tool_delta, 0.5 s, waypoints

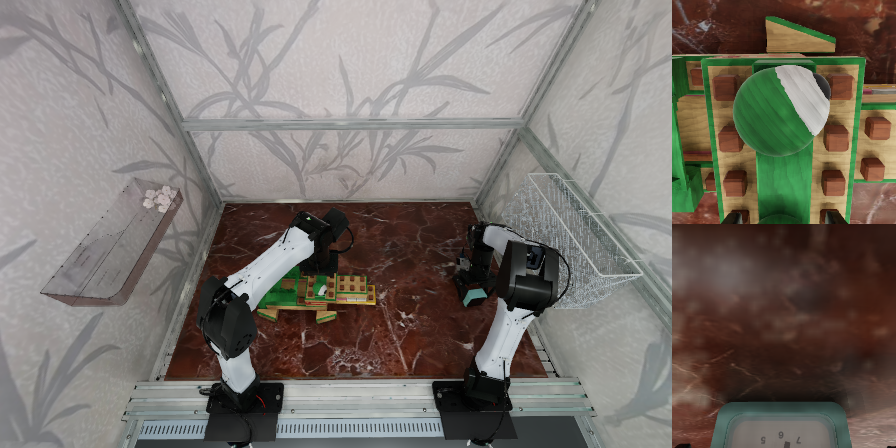R 453 856 399, 6 91 -40, 99 -1 12, 86. L -50 713 410, 0 99 15, 100 1 -4, 37. Camera 886, -1 77 64, 100 1 0

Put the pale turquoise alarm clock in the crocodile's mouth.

R498500502500499499499 L500500500500500500499
